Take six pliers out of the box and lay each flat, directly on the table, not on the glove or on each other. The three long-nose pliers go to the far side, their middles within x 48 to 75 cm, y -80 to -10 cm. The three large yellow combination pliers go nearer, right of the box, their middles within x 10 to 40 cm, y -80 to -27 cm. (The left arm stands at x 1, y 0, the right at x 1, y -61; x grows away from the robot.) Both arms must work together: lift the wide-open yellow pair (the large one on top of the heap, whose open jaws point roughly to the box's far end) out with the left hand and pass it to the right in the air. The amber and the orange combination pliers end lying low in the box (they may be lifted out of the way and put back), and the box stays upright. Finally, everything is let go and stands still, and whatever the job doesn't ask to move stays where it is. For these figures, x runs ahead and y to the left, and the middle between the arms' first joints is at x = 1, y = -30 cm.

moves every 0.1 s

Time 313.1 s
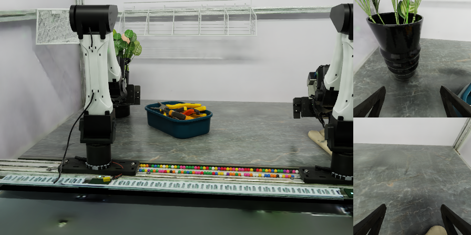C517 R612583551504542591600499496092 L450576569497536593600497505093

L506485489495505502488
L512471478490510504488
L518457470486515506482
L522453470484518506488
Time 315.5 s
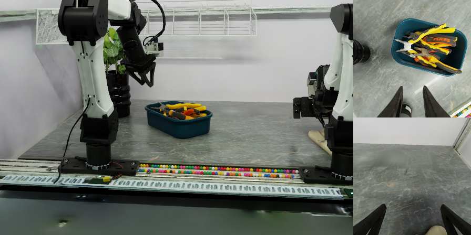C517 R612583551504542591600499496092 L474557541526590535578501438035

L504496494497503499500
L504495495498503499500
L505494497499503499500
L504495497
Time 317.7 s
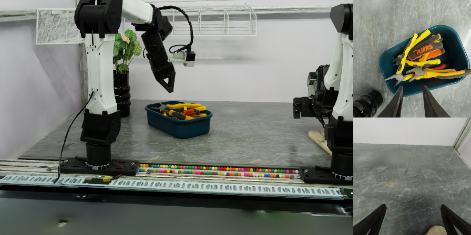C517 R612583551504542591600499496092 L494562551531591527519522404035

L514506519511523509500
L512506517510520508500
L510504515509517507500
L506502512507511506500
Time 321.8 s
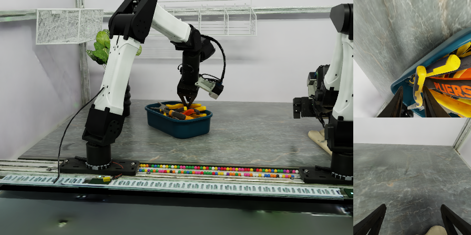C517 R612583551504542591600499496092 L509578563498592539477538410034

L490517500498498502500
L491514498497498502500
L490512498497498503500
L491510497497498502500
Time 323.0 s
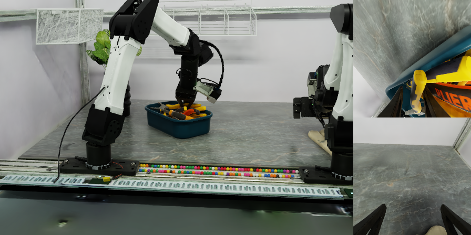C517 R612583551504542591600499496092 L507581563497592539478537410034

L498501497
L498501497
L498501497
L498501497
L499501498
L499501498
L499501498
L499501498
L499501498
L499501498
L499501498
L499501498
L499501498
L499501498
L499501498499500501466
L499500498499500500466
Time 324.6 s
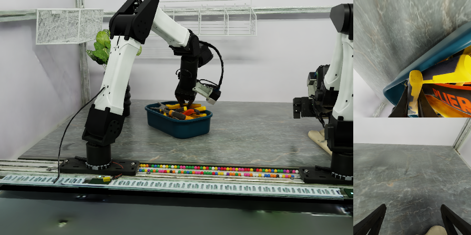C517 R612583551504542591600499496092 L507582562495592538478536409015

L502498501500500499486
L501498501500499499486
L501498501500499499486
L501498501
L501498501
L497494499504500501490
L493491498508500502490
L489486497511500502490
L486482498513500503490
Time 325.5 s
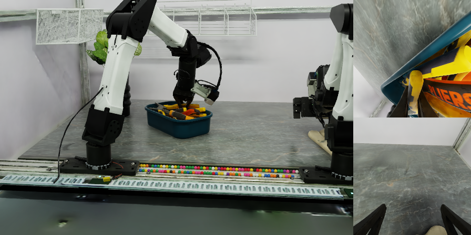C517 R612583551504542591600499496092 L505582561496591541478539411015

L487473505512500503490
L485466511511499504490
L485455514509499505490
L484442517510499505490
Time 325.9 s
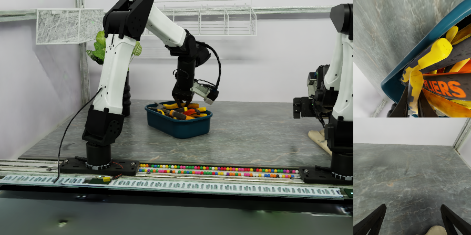C517 R612583551504542591600499496092 L504580559496591541477539411015

L484427518510498504490
L485417520513498503490
L490431516512499502490
L495432511512500501490
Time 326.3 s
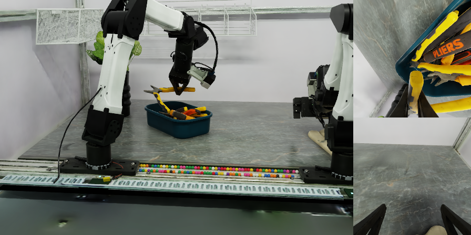C517 R612583551504542591600499496092 L501566562492591541477538411015

L497432508510501500490
L498441510511501500490
L500454511511501499490
L499471509510500500490
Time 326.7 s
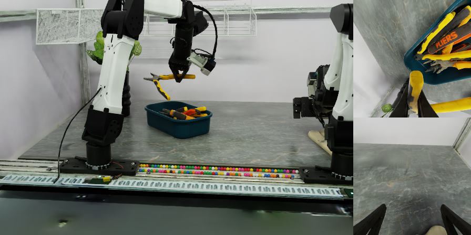C517 R612583551504542591600499496092 L501556562493590542477540411015

L499476509509500500490
L501475512511500499490
L502474514512500498490
L503475514512500498490
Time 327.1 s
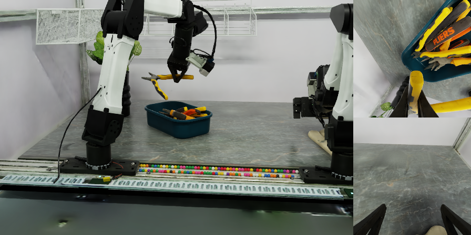C517 R612583551504542591600499496092 L500555562490590542476539411015

L503477512510500497490
L502481508508500498490
L501488505505500498490
L501496502
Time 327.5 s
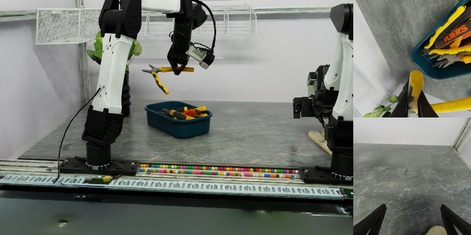C517 R612583551504542591600499496092 L500549564492586550477547415015

L501502500
L501504500
L501504499
L501504499
L500504499
L500504499
L501504499
L500504499
L500504499
L500504499
L500504499
L500504499
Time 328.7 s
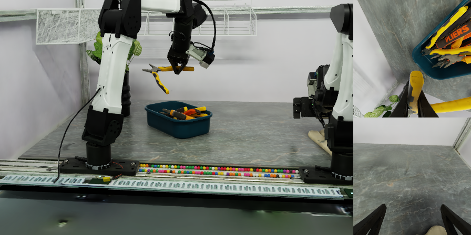C517 R612583551504542591600499496092 L500549565492586550478548415015

L500504499
L501503499
L501502500
hold
hold
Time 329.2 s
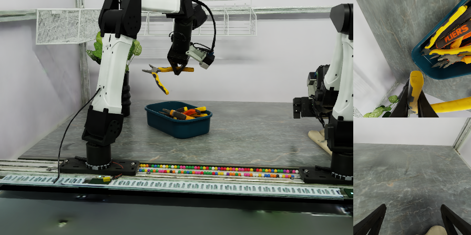C517 R612583551504542591600499496092 L500550564492586550477547415015

R493487496500500500484 L507497497501504497490
R486475492500500500484 L513493495503508495490
R482462489501500500491 L518489492506511492490
R486469491 L516484493506510492490
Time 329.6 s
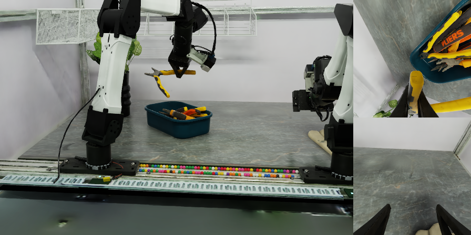C517 R607574549502539592600499499077 L502552563497587550474547416015

R488475490497502501483 L520476493509512490490
R487478489494503503483 L522473495510513488490
R484473488495502503491 L524475494510514488490
R482471489496501508500 L528474492511517486490
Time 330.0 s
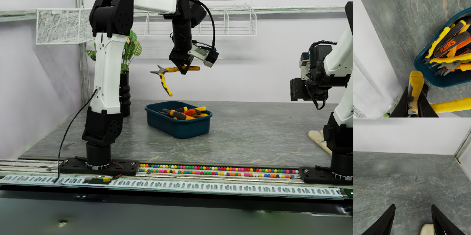C517 R602565546500539592600501500061 L506548560510583554469554422015

R481479488493499513500 L532472492513519484490
R479488488490497518500 L533473492515521482490
R475490488489495522500 L534472494516522481490
R471490488490493525494 L535473496517523480490
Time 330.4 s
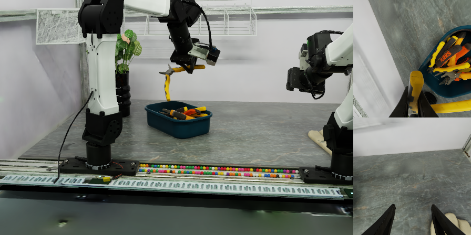C517 R596560544491545589599516501059 L512547556529577557464564432015

R468488488491491527494 L535472498518523479490
R466486488491490528495 L535471499519524478490
R465483488492490528500 L535468500519524477490
R466481489493490528500 L534464501520524476490
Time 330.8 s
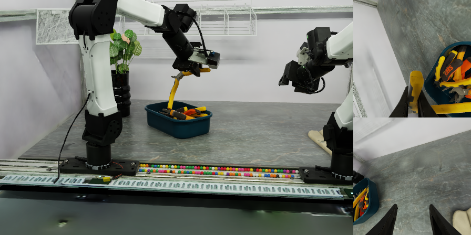C517 R587558541473549583591541506054 L519549553550568554460573445015

R467480489493491528500 L533460501521523475490
R467478489493490528495 L534458499522524474490
R467476489494490528495 L539456497522526472490
R466475489494490528500 L541456495522528471490
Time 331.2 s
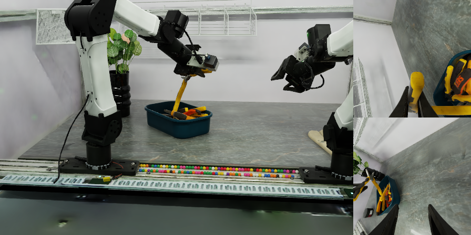C517 R579555537454546576577564508050 L523549552567554551464583458015

R466475489494490528500 L539455493523528472490
R465473489495490528500 L538454492523528472490
R465470490496490528500 L541453489524531471490
R466470491497490528494 L543452487524532470490
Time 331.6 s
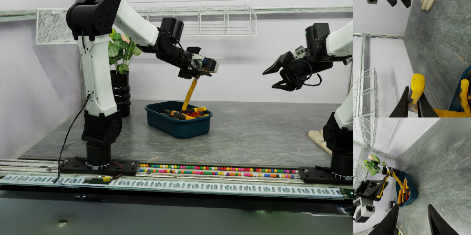C517 R570551534438538569557582506048 L529547551583537542472592473015

R467472490496490528494 L539454486524532471490
R468475490495490528495 L536458482524532472490
R469479489494490528500 L530461482523530474490
R471480490495490526500 L522462482520524478490
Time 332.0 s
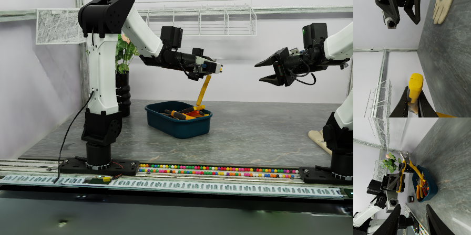C517 R561545532425524562534594504043 L537544551595516527487599489015

R474481491496491523500 L518466479515520483490
R478480493498492520500 L510468483512513488490
R485483495500495514500 L506470488512509490490
R488485495500496512495 L505474491510507492490
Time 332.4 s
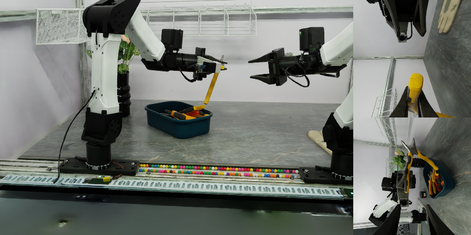C517 R555542530418513556516599500042 L539541548598508519493600494015

R489487495500496511500 L504477492510506493490
R489489495500496510500 L504480494508505494490
R489491496500496510500 L503483496507503495490
R490491495500496509500 L502486499506501496490
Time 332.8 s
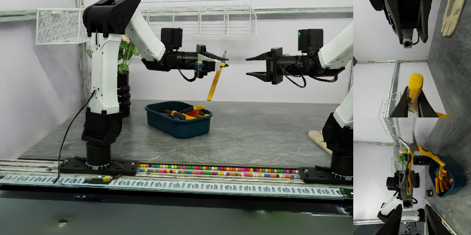C517 R552540529416507554507600498038 L540538546599503514497600499015

R490490495500496509500 L501490501504500497490
R492491496501497507500 L500493502503499498490
R494493497502498505500 L500496503
R497496497502498503500 L500498503
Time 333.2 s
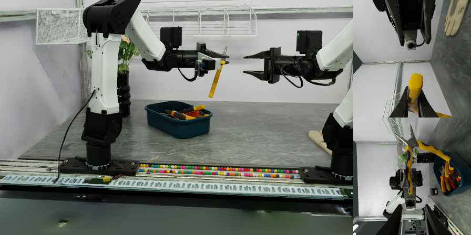C517 R550538529415502552501600498038 L541536546599501513499600502015

R498497498 L500499503
R498498498 L500500503
R499499498 L500500503
R499499498 L500500503
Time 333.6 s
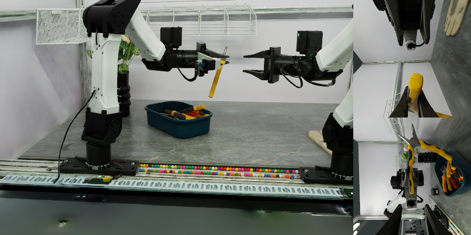C517 R550538528414501552500600499038 L541536546599501513499600502015

R499500498 L500500502
hold
hold
hold
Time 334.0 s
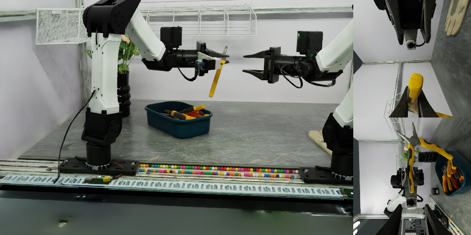C517 R550537528414500551500600499038 L541535546599500514499600503015

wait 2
R490499505503501500500
R479498509507501499500
R473497514510502499500
R477491518512504499500
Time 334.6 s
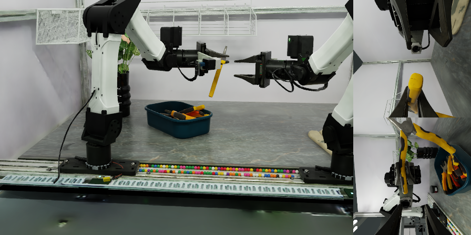C517 R542542528412502547501600499038 L541535546599500514499600503015

R488483518513506501500
R491477519512506501500
R492478518510505502500
R490481517508504501500
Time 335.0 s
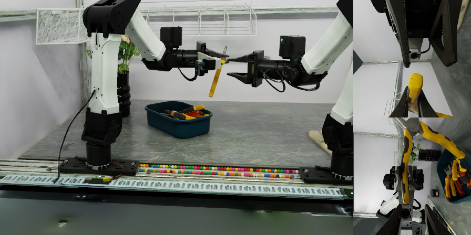C517 R538540531413499548501600505038 L541535546599500514499600503015

R491485515506504501500
R493486513505504501500
R494486513505504501500
R494486513505504500500
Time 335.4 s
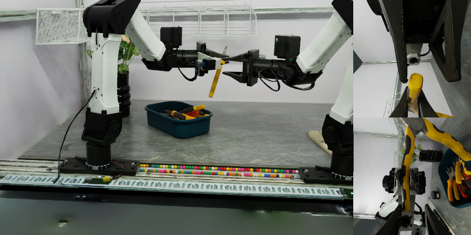C517 R535540533413498549501600506038 L541535546599501514499600502015

R495487513505504500500
R496487512505503500500
R497489511504503500500
R498490510504503500500
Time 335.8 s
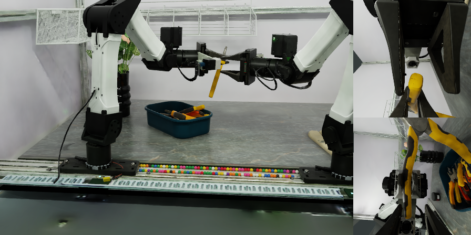C517 R533539534413498549501600507038 L541535546599501514499600502015

R499489508504503501500
R500489508504503501500
R500489508504503501500
R500489508504503501462
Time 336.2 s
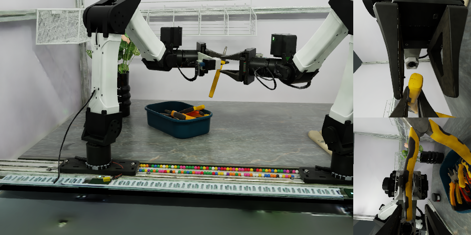C517 R533538535413497550501600508027 L541536546599501514499600502015

R500491506503502500462
R501495504502502500484
R501497503501501499488
R501498503501501499488
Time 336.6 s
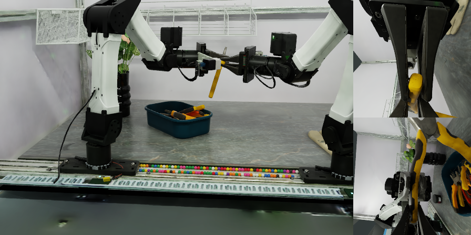C517 R533537535414496550501600509013 L540536546599501515499600502015

R501498503501501500488
R501498502
R501498502
R501498502
R501498502
R501498502
R500498502
R500498502
hold
R501498501
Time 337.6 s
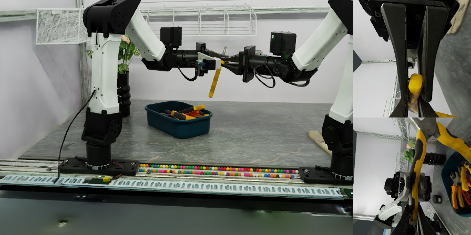C517 R533537536414496550501600510013 L540536547599501515499600502015

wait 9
L501500499500501500516
L500500499500501500516
L501500499500501500515
R499497498 L499504501
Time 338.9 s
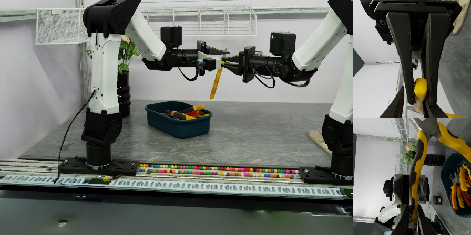C517 R533537537415497552501600508012 L541534546599499514500600505030

R499497497 L499504502
R499497497 L498504502497499501500
R499497497 L496504501
R499497497 L494504501
R500498496 L482504499
R502498495 L471504498
R508499492502499499490 L461505496496499501500
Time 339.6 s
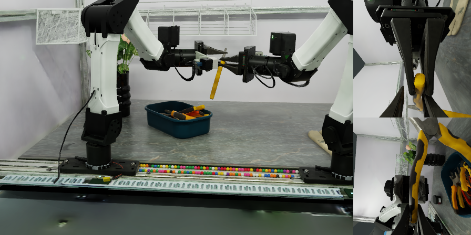C517 R533537536414496551501600508012 L537534545599499512500600505031

R513501488 L456505497495498501500
R516507485500500493490 L463507499490495501500
R515510483500500488490 L472513499483494502500
R508511482501499482490 L483521500473493504500
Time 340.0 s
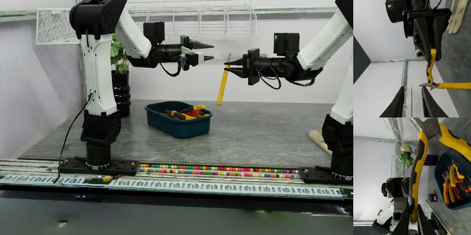C517 R537541534415505553508600504012 L528529543599497513503600505031

R503515483501498477490 L487526503467491505500
R500520485500498474490 L488529506463488505500
R499520488499499472490 L488530508461487506500
R498517487500498472490 L488532509459485506500
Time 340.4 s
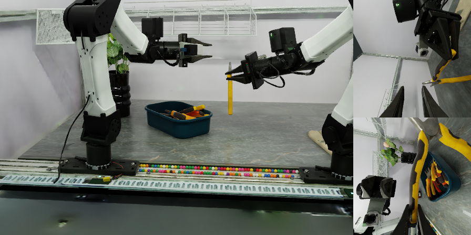C517 R537549531420528552532595499012 L526529542599501517503598483031

R500515487501499472490 L488533509459485506500
R502515488501499472490 L488531509459484506500
R503516489500499472490 L488530509460485506500
R504516490500500472490 L489528508461485506500
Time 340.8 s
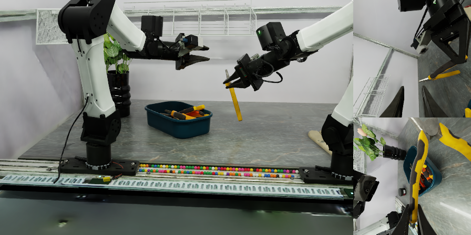C517 R536555527429550550556583497012 L524532543597509524503589454031

R504519491499500472490 L490525507462485506500
R504524491498501471490 L490524506463485506500
R506527491497502470490 L489523505463486506500
R508527491496502469490 L489525505464485506500
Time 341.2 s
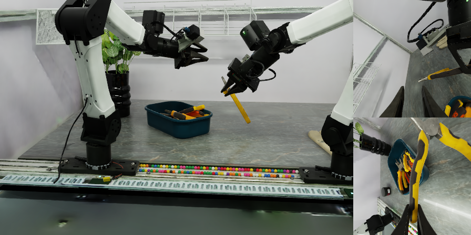C517 R535561524444568547576565496012 L523532543594518529507574433031

R510524492497503469490 L488526504464484506500
R511523493497503469490 L488527503465482506500
R513524493497504469490 L487527502465480506500
R515525492497504468490 L487526503466480506500
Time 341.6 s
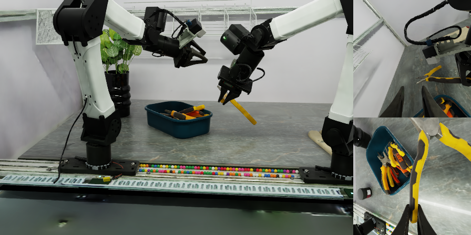C517 R533568522464582544590543495012 L522535543590528533514553417031

R517526491497504467490 L486526503467479507500
R519526490497505467490 L485526504467479507500
R521526490497506467490 L485526502468479507500
R524531490497507471490 L484527501468479507500
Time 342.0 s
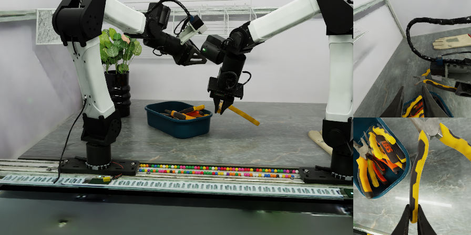C517 R531576520484590541598520495012 L520536544585538537526532409031

R527536489498507474490 L484527501468479508500
R529541489499506480490 L484527500468479508500
R528544490500506484490 L484528501468479508500
R528543492501505487490 L483533500467479509500
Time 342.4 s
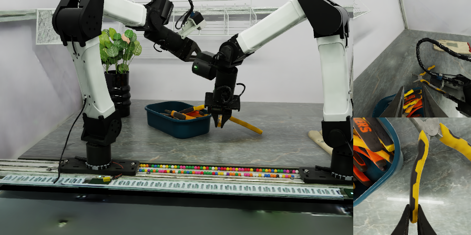C517 R532587517494592539599509494012 L519536543579547539539511409031

R525539494501505488490 L483537500466478509500
R523530495501505490490 L483538499468477510500
R521527493499504491490 L483537498471476511500
R520524489497504492490 L482536499473475511500
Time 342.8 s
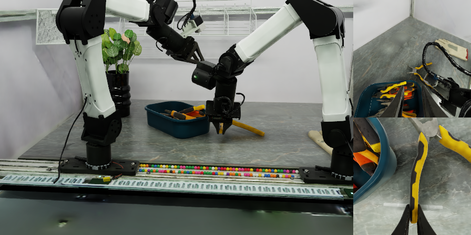C517 R533591520498589545600506493012 L517540543571559539554491416031

R519523486495503492490 L481536500474473512500
R519521484494503493517 L480536500474472512500
R518521484493503493517 L479536500474472513500
R518520483493503493514 L478535499475472513500
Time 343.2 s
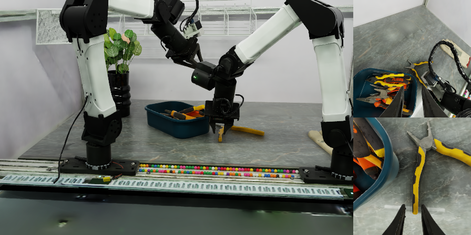C517 R532592521496588548599508493027 L516543542560569540570478432031

R523522480491503491500 L477534499475472513500
R523519480491502490500 L477535497475472513500
R519512484492501491500 L477534497475473514500
R513499489494501494500 L476535496476472514500
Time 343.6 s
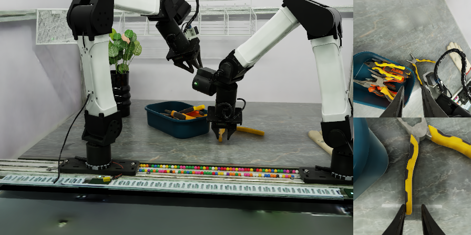C517 R535595519501590544599504491027 L515546543549579537583470453031

R510491492495501495500 L475535495477472515500
R512483494496500495500 L474536493480471516500
R514475496497500496500 L474535493483470517500
R527470497497500497500 L473535494485471518500
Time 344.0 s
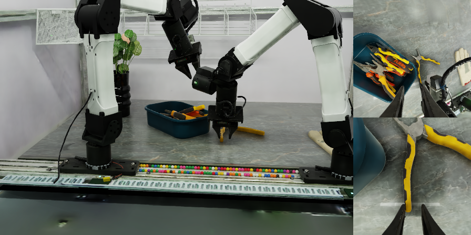C517 R537594517503591542600501490027 L514551542537587534593469478031

R537464498 L472534495487471519500
R536468498 L473529497490476517500
R542475496498499497500 L472528496491477517500
R546482493496498495500 L472527496491477517500
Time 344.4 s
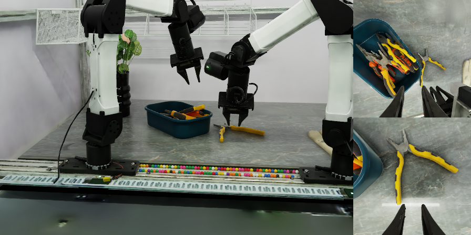C517 R545584519501590544599504489027 L512555541524591534597474499031

R547485492496498495500 L473526496491478517500
R548480494496498496500 L473527496491478518500
R545479493497497496500 L472527495491479519500
R543481493496497496500 L471526494491480518500
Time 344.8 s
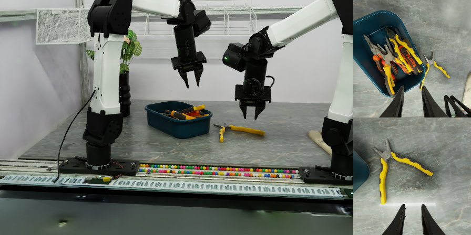C517 R557578520502590544599503488027 L512558541514594532597480517031

R533488491496497496500 L472523494493484517500
R529491490495497496500 L472521493493485517500
R526494489495497497500 L473519493494487516500
R526493490496497497500 L474518494494488516500
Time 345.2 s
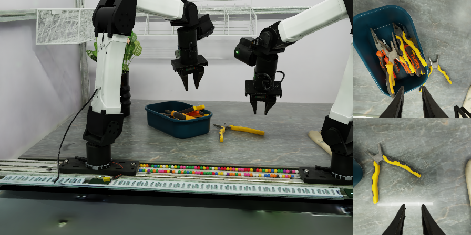C517 R564575520503590543599502489027 L511561541507595530595484528031

R524492490496498498500 L473519493494489516500
R520492490496497498500 L474518494494491516500
R518494491496498498500 L475517494494492515500
R517495490496498498500 L475516494494492515500
